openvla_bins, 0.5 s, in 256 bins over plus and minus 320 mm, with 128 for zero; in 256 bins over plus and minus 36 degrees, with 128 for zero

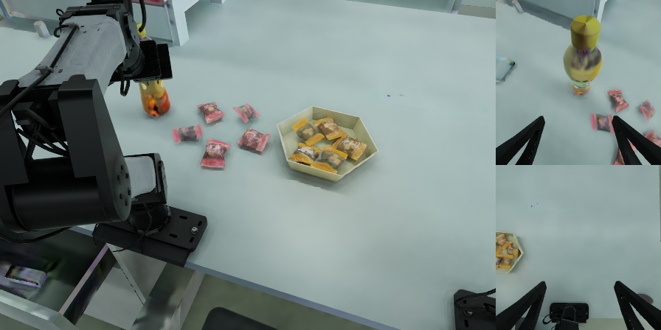R 535 -132 449, 15 29 95, 95 21 -21, 95. L -222 -186 692, -14 -2 99, 98 -15 13, 94. Camera 551, -1 -68 -73

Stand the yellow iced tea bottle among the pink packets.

128 128 128 128 128 128 255 128 128 128 127 128 127 255
